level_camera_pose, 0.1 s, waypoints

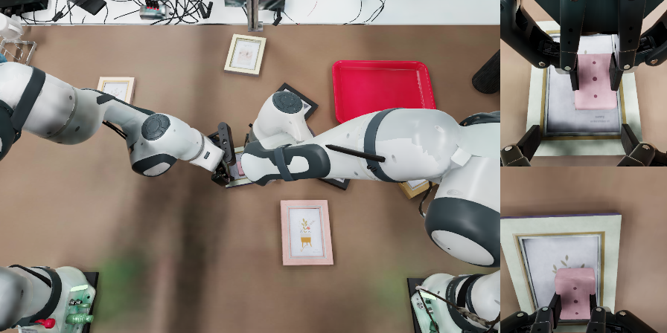R -33 934 369, -28 96 -5, 18 0 -98, 35. L -90 954 377, 42 91 8, 18 0 -98, 89. Camera 973, -2 93 37, 100 3 0
R492734342472596495518500402035 L477738344542591508518500402089

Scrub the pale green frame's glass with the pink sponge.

R499734344473596495518500402001 L477740343541591507518499402089
